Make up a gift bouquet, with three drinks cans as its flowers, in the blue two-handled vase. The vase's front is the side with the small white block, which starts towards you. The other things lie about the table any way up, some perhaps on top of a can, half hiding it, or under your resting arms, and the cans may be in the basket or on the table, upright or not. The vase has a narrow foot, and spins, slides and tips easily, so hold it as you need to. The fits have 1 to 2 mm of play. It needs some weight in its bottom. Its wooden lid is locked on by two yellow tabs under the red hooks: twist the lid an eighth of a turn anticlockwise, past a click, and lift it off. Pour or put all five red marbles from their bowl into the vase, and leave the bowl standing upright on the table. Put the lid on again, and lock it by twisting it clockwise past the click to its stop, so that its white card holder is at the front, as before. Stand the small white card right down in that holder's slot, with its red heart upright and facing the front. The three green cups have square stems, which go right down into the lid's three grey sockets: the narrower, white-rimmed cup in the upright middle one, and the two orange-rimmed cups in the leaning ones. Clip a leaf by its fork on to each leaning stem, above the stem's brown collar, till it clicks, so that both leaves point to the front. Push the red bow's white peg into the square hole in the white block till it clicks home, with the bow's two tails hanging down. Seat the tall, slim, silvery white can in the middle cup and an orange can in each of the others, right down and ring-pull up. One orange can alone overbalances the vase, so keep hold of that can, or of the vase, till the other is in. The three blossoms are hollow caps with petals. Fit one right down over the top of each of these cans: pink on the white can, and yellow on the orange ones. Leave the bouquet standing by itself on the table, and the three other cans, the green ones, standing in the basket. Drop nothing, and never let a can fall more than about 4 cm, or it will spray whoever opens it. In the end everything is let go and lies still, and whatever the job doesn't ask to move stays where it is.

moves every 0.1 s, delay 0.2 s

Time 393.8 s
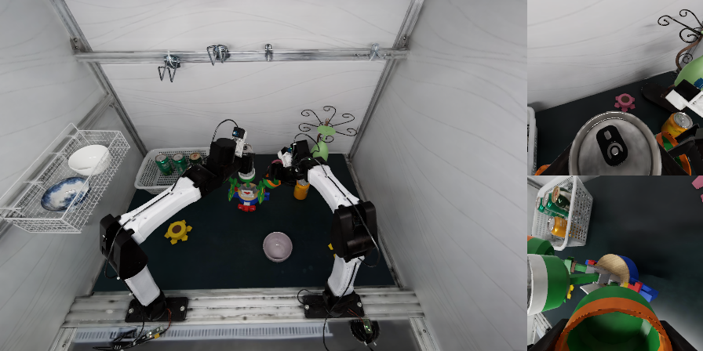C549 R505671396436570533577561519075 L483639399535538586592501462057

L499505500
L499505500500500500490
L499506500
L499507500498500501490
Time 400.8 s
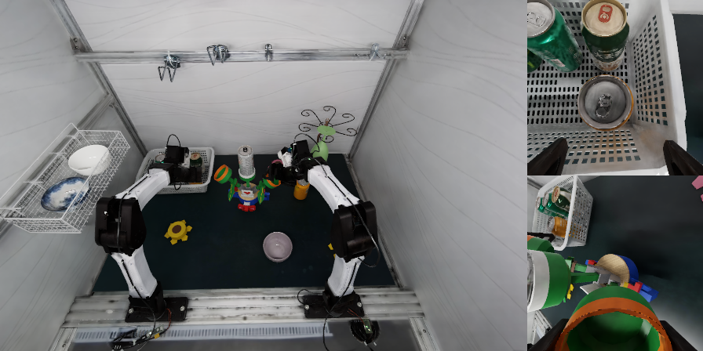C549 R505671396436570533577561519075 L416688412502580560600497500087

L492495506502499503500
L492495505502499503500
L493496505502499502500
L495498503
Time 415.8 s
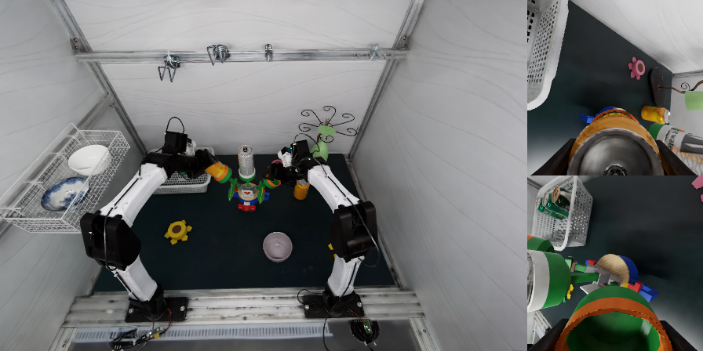C549 R505671396436570533577561519075 L446659401547567558576436513066

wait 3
R500500500500500500514
R500500499500500500514
R500500500500500500513
R499495500
R499492501
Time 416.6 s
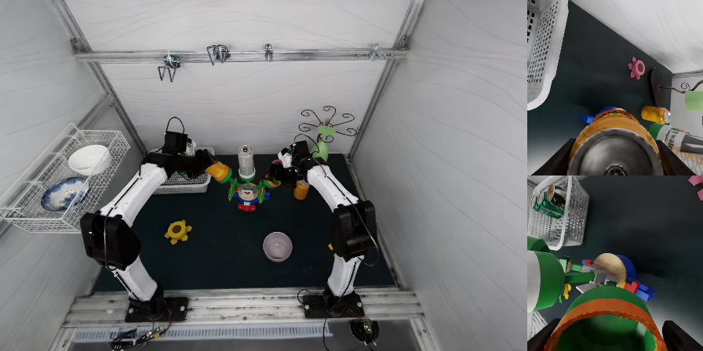C549 R505674395437571532578560518087 L447659401547567558576436513066

R499492501
R501488496502498501500
R502484491502496501500
R506480488502497501500
R510475486502497501500
R515469487504499502500
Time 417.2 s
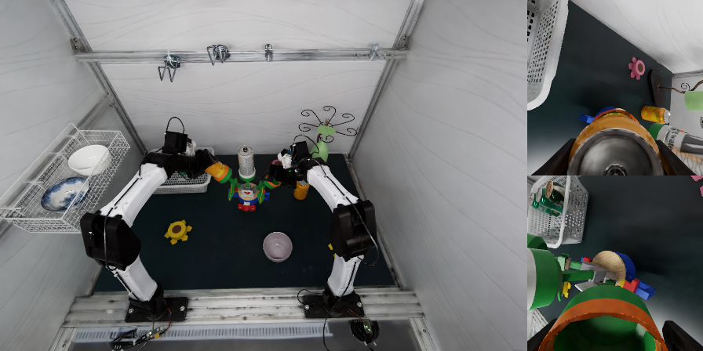C549 R505674394437572530578560518087 L447659401547567558576436513066

R518464490505500502500
R524468494509504499500
R527474496512506495500
R533478497516511492500
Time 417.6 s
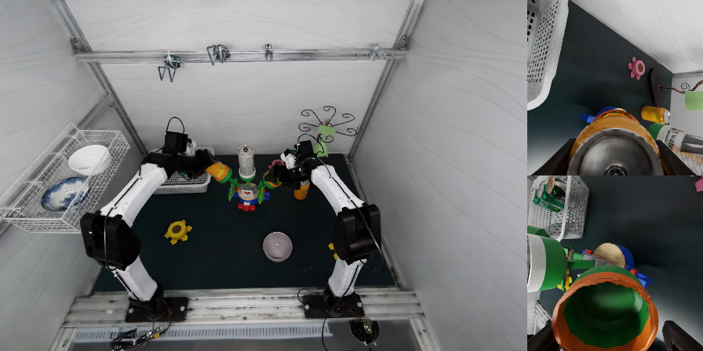C549 R509669391437572530578560518087 L447659401546567558576436514066

R538480500519514490500
R544484501522514486500
R549486502524514483500
R553497505523512478500
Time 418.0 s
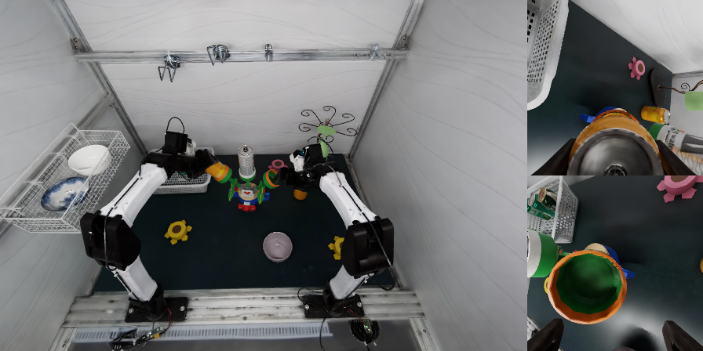C549 R520668387449574544585550515087 L447659401546567558576436514066

R555505508520511474500
R550515518516509472500
R546523524512508472500
R534525531509508475500
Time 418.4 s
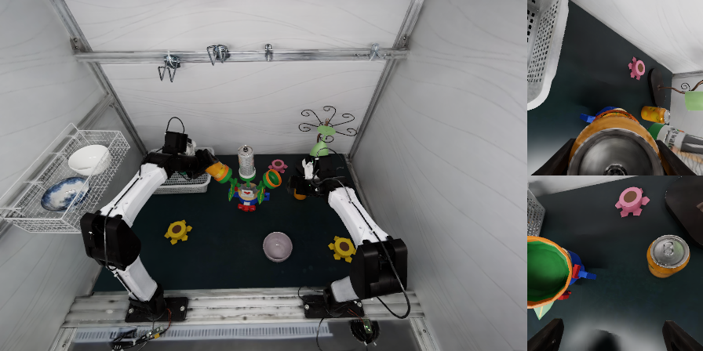C549 R535674386471577557595527512087 L447659401546567558576436514066

R526529537506508479500
R515527538505507485500
R507522536505506489500
R502511529506504494500
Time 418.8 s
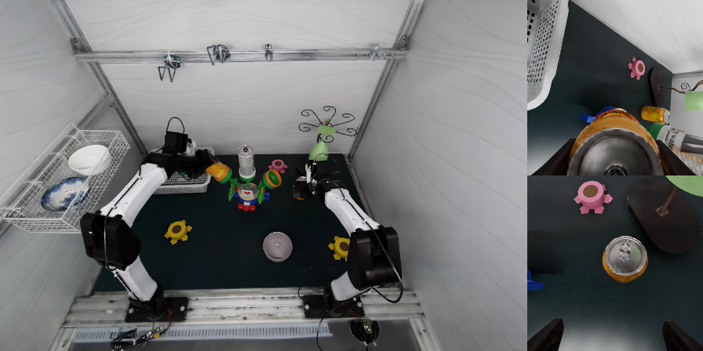C549 R543688393492581559600505506087 L447659401546567558576436514066

R500503526506502497500
R501493522508502499500
R500489521508501500500
R500486518508501500500
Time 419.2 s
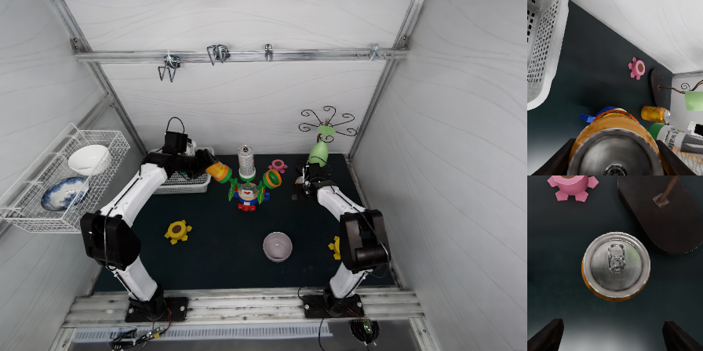C549 R544696397498582557600500504087 L447659401546567558576436514066

R500486516507501500500
R500485515507501500500
R500485514507501500500
R499485514507500500500
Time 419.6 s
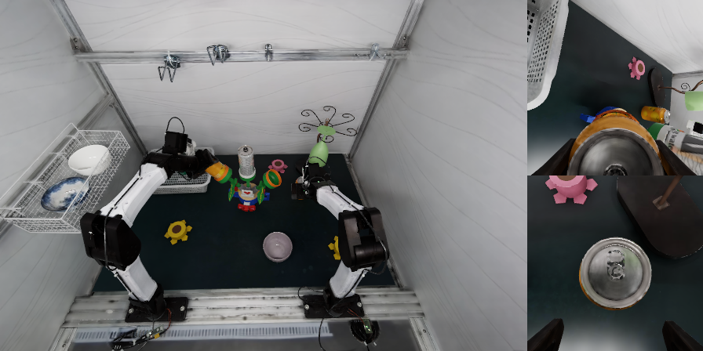C549 R544696399498582558600499504087 L447659401546567558576436514066

R499486513506500500500
R499488511505500500500
R500492507504500500500
R500497503
hold
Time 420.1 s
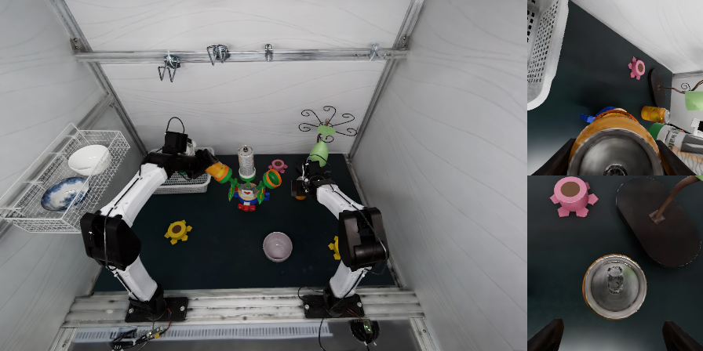C549 R543693402498578562600500503087 L447659401546567558576436514066

hold
R500502499
R500502499
R500502499
R500502499
R500502499
R500502499
R500502499
R500502499
R500502499
R500501499
R500501499
hold
R501502499
R500501499
R502503502
R504505505500499500500
R503510511
R501513515502499500500
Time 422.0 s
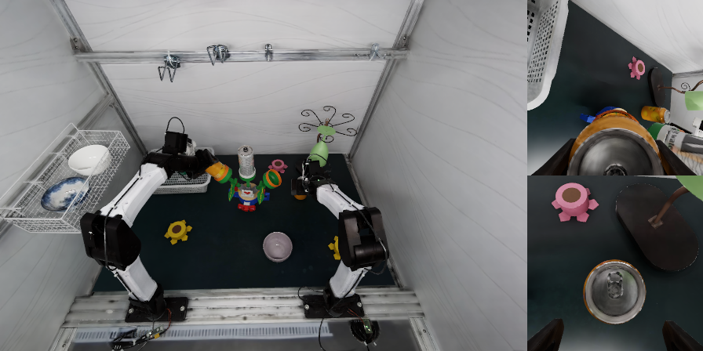C549 R543693403498578563600499504087 L447659401546567558576436513066

R501514518
R500511519503500501500
R501507518503500501500
R501504516503500502500
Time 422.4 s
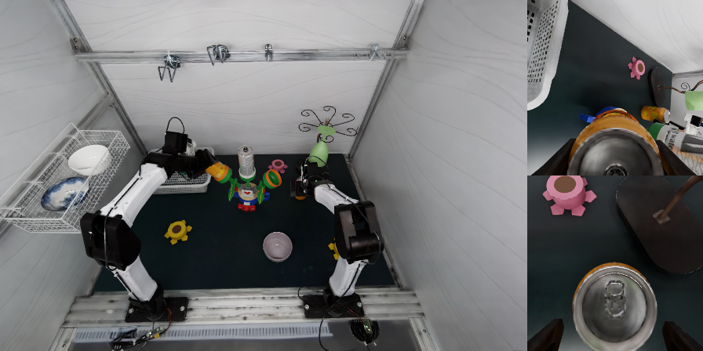C549 R543701406499579561600498505087 L447659401547567558576436513066

R501500515504500502500
R500496515504500502500
R500496514504500501500
R500496513503500501500
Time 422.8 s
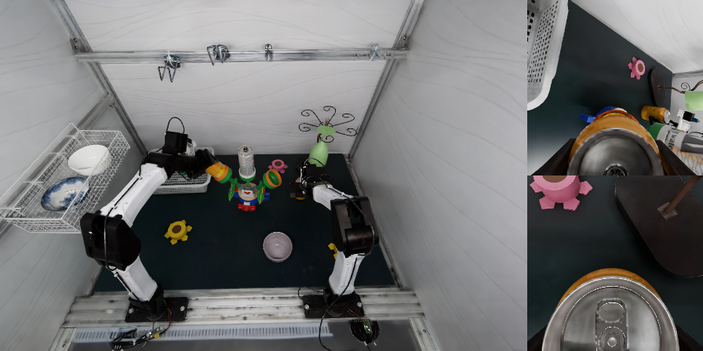C549 R544705408499579561600498504087 L447659401547567558576436513066

R500496512503500501500
R499493511503500502500
R500491510503500502500
R498490509503500502500
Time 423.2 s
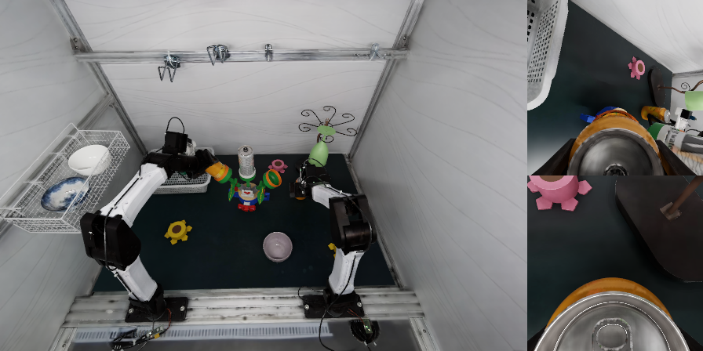C549 R544707409499579561600498504087 L447659401547567558576436513066

R496491508503501502500
R497492507503501502500
R497492507503501502500
R499492507502501502460
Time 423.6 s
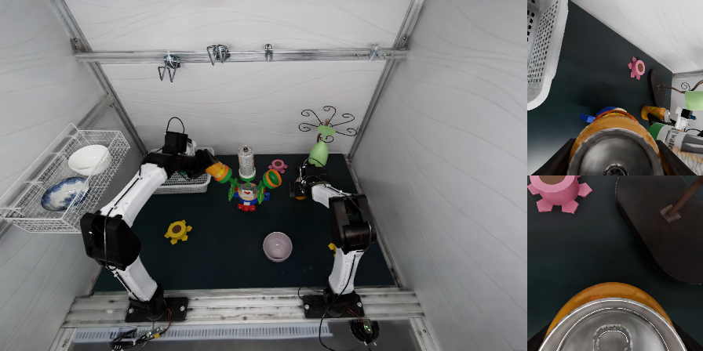C549 R544706409499579561600498504087 L447659401547567558576436513066

R499493506502501502460
R498493506502501502460
R500493506502501501460
R500493506502501501460
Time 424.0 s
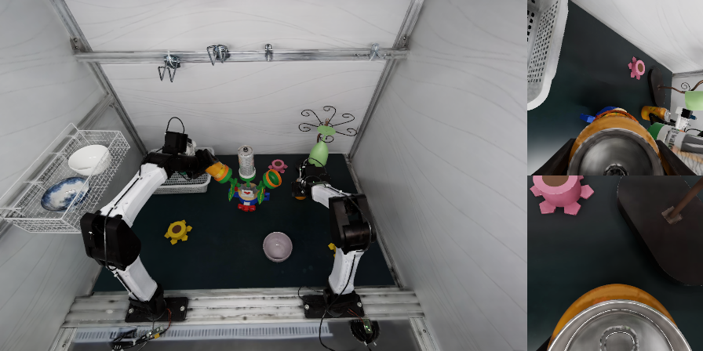C549 R543706410499579562600498504066 L447659401547567558576436513066

R500493506502502501460
R499493505502501501490
R500494505503501501490
R500494505503500501490
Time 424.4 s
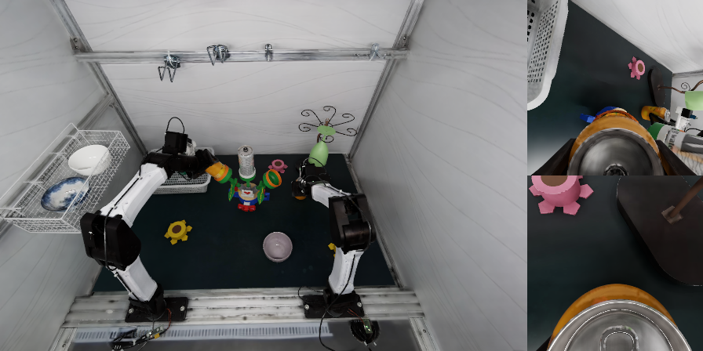C549 R543706410499579561600499504066 L447659401547567558576436513066

R499494504
R499494504
R499494504
R499494504
R498495504
R499496503
R499496502
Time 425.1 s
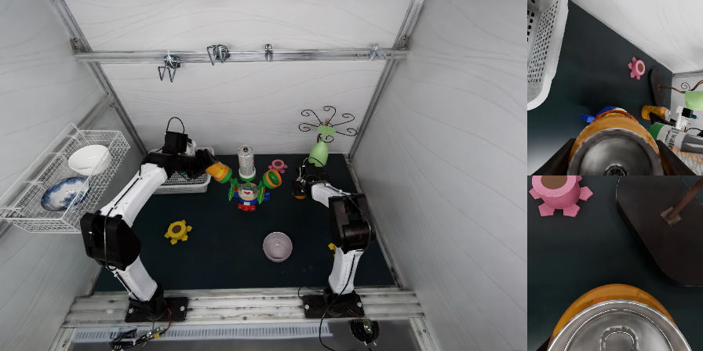C549 R543706411499579562600499503066 L447659401547567558576436513066

R499497501
R500498500
R500498500
hold
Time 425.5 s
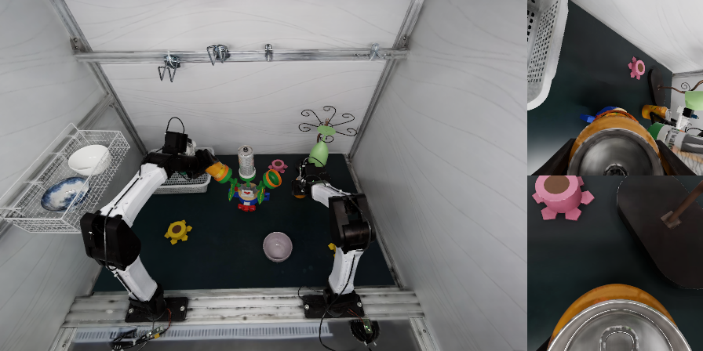C549 R543705411498578562600500504066 L447659401547567558576436513066

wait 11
R500494497499501500490
R501489495498502501490
R498487487497501501490
R495485479496501502490
R493477470496501503490
R494474463495502504490
R495472457495502506490
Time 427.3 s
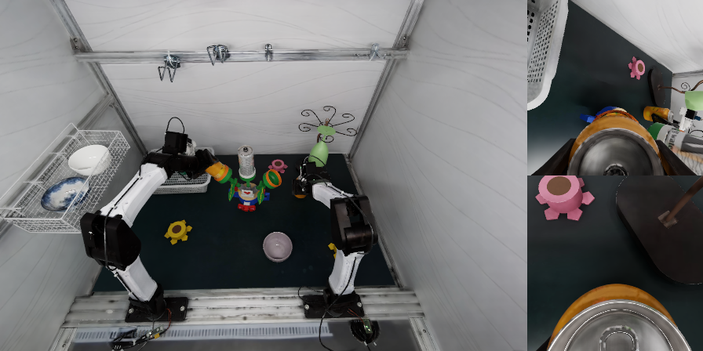C549 R543700409498578562600501502066 L447659401547567558576436513066

R498473454495503507490
R500471454494505509490
R500469455494506511490
R500463462494508513490
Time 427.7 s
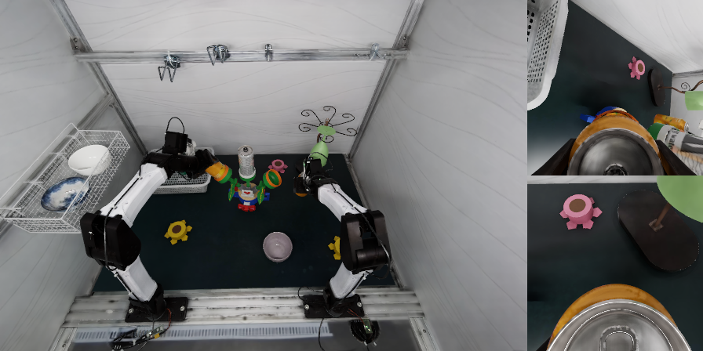C549 R542685399494576565600507500066 L447659401547567558576436513066

R499456469495509515490
R499448481496511517490
R498441489498513519490
R493441493498514523490
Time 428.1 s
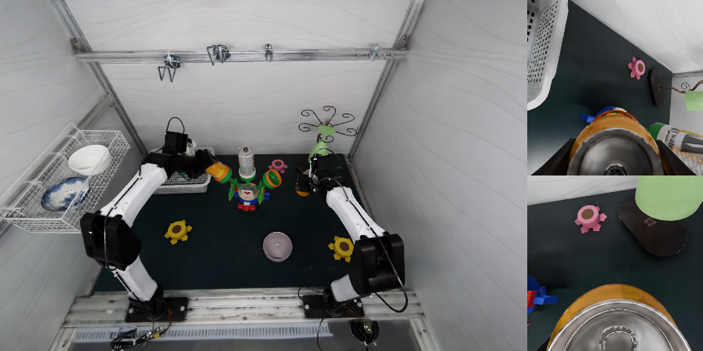C549 R542669392490575566598520493066 L447659401547567558576436513066

R487445494496514527490
R479458495494513530490
R473470498492512531490
R468494501490510527490
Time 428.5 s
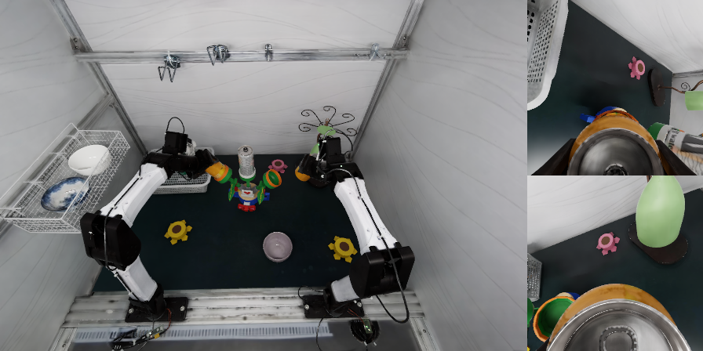C549 R540644393482567572588543482066 L447659401547567558576436513066

R465511503488507523490
R466524503489504516490
R471527504492502510490
R478528504494501505490
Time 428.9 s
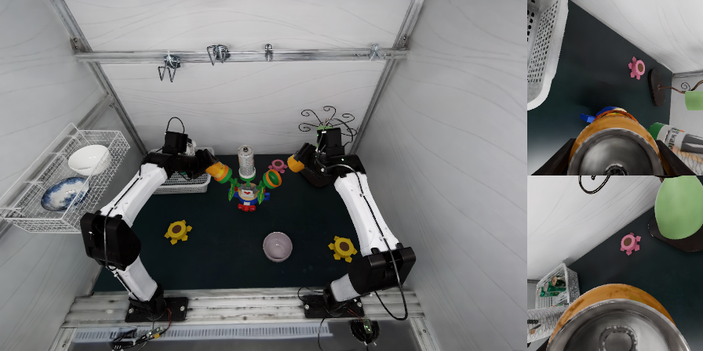C549 R532640393473565571574561473066 L447659401547567558576436513066

R482530504495500503490
R486525505497500501490
R489520506
R493514506
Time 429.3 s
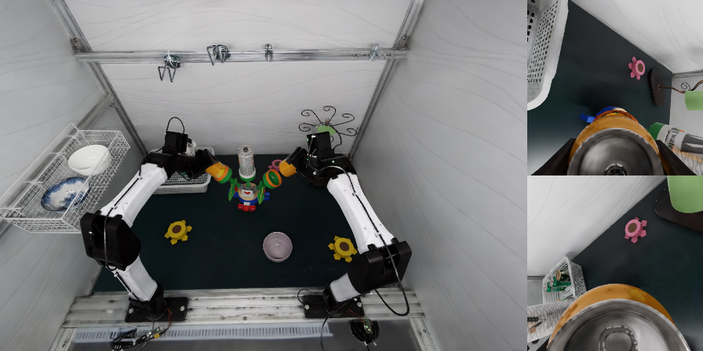C549 R526646392470567567572563470066 L447659401547567558576436513066

R495511506
R497511506
R497512505
R497512504
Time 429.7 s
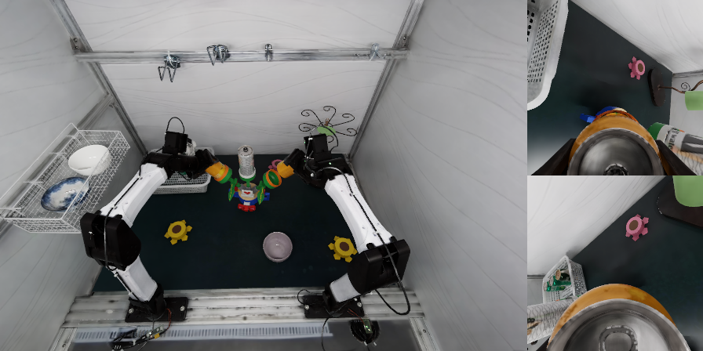C549 R525646393469566568571563470066 L447659401547567558576436513066

R497513504
R497512503
R498509503
R499505502
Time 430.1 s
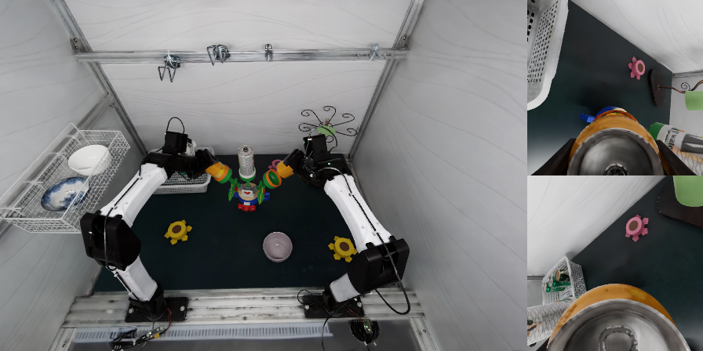C549 R525648393470567568572563470066 L447659401547567558576436513066

hold
hold
hold
hold
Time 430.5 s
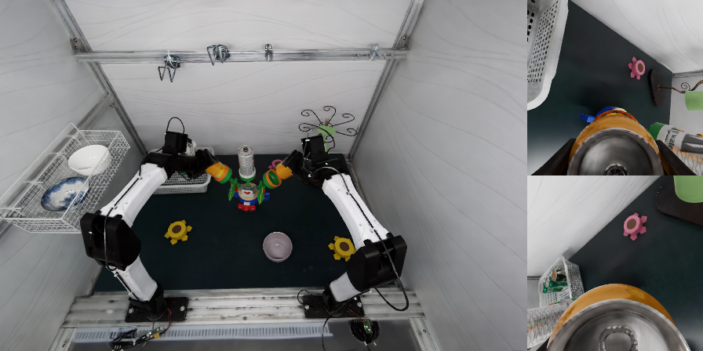C549 R524650394470568567572562469066 L447659401547567558576436513066

hold
R498501499499500501490
R497504499
R495506499498499502490
R494508499498498502490
R494507499498498503490
R493507499498498503490
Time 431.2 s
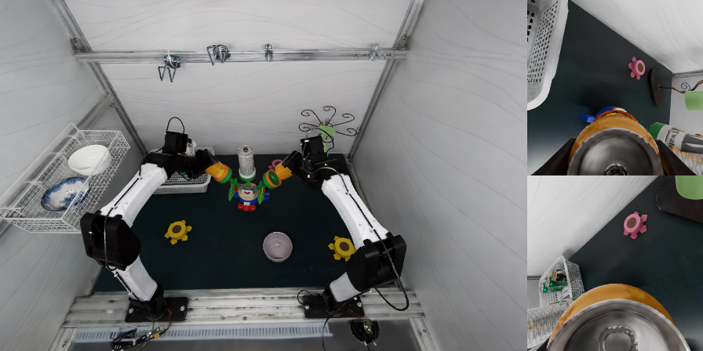C549 R524651394470568567571563468066 L447659401547567558576436513066

R492507499498497503490
R491506499499497503490
R491507500498497504490
R491508499498497504490
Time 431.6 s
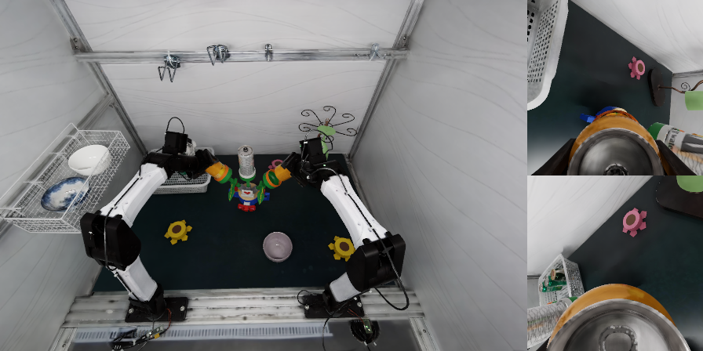C549 R523653394469568566571563468066 L447659401547567558576436513066

R492506500498497503490
R493505499499497503490
R494502499499498502490
R495501499
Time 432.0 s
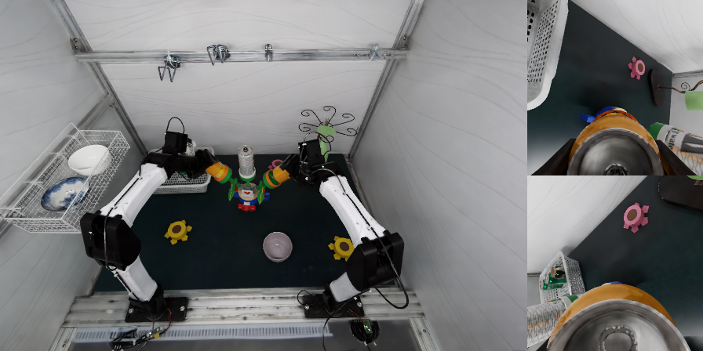C549 R521655394467569564570564468066 L447659401547567558576436513066

R496500499
R497500500
R497500500
R498500500
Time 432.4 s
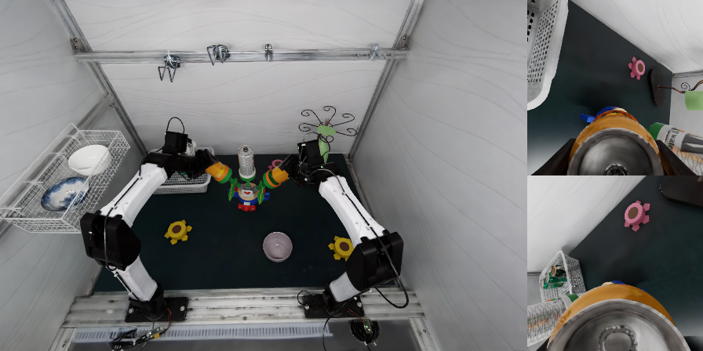C549 R521655393466569564570564468066 L447659401547567558576436513066

hold
R498499500
R498500500
R497502501
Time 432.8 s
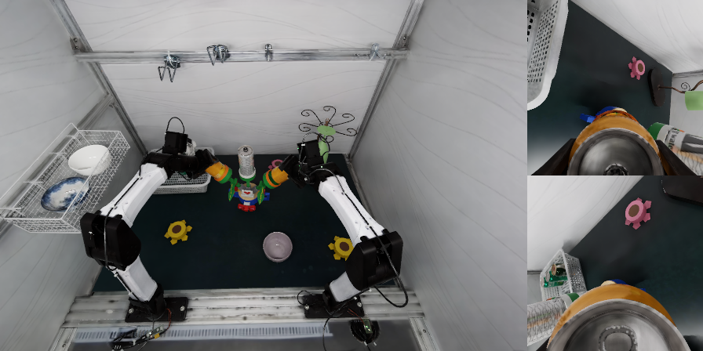C549 R520656393465569563569565468066 L447659401547567558576436513066

R496504501
R494506501
R495508501
R495510501
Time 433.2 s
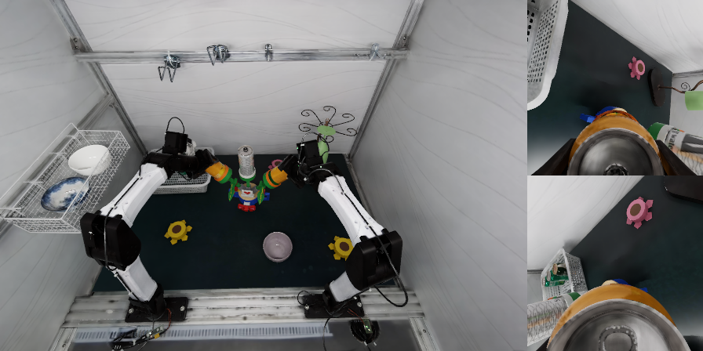C549 R519656393464568563569565469066 L447659401547567558576436513066

R496511502
R495511502
R496510502
R495511502
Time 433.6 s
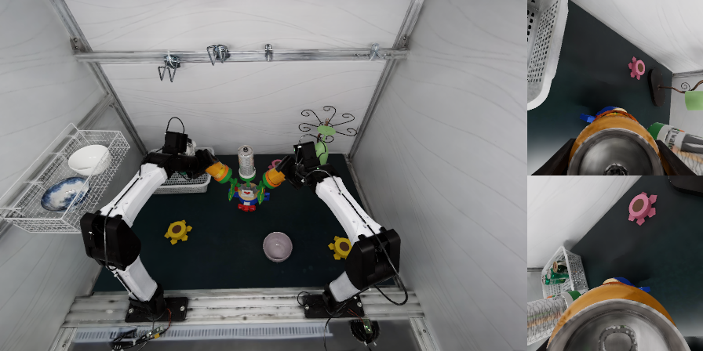C549 R517658394463568563569566469066 L447659401547567558576436513066

R495511502
R496510501
R497509500500500499490
R497509499499500499490
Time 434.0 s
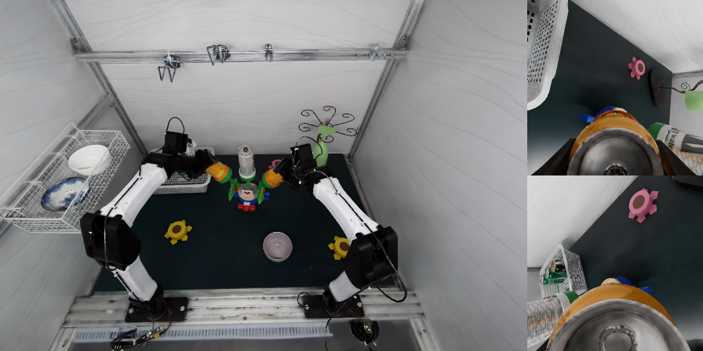C549 R515660394463569563569565469066 L447659401547567558576436513066

R497510498
R496511498498499499490
R496512497497499499490
R495513496497499500490
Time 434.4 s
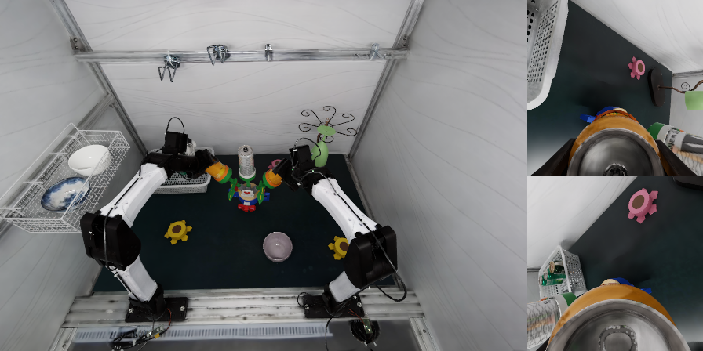C549 R515661394464569563569565469066 L447659401547567558576436513066

R494514495496499500490
R494515495496498499490
R493515494496498499490
R494514494496498499490
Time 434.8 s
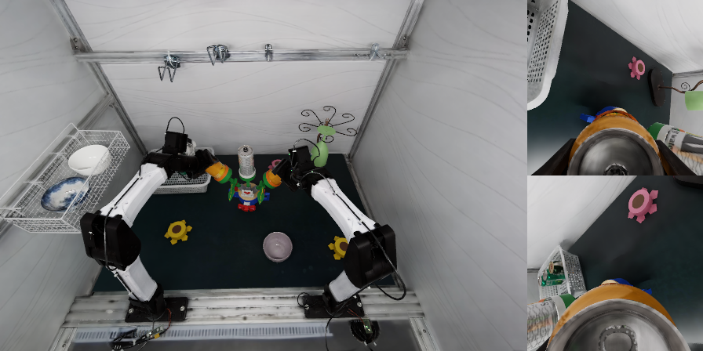C549 R514662394464568563569565469066 L447659401547567558576436513066

R494514494495498499490
R495514494495498499490
R495513494495498499490
R495513493495498499490
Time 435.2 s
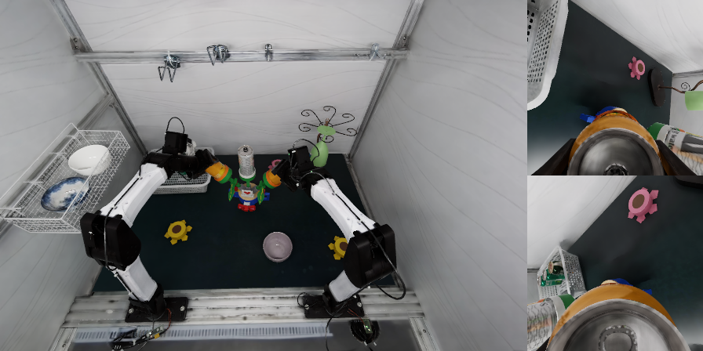C549 R514663395464569563569565469066 L447659401547567558576436513066

R495513493496498499490
R496512493496498500490
R496512494496498500490
R500500500500500500490
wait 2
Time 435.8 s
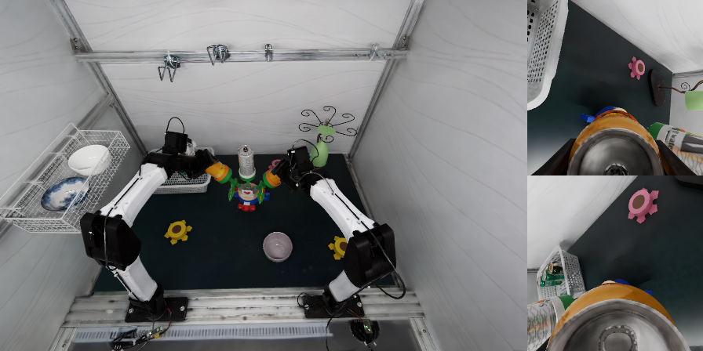C549 R514663395464568564569565469066 L447659401547567558576436513066

hold
R500500500500500500523 L500500500500500500523
R500500500500500500523 L500500500500500500523
R500500500500500500521 L500500500500500500521
R506503500 L497502501
R510504501498503498500 L495502501
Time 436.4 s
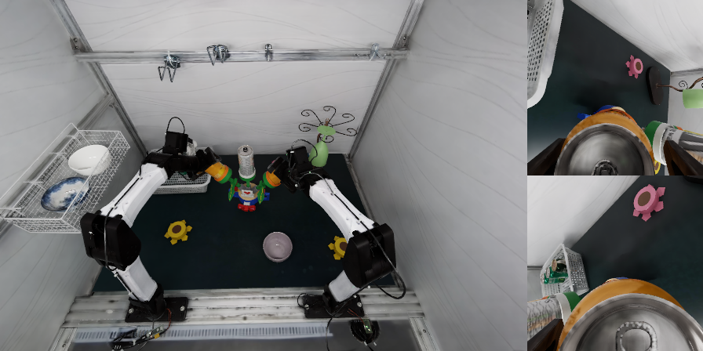C549 R511662394460567563569567472087 L448658401549566557575435512088

R509504501499503498500 L495502501
R512501496498502497500 L491496500501499502500
R517499492498501496500 L487489499502499502500
R517489487499501497500 L486486493
R515478483 L484485488500500502500
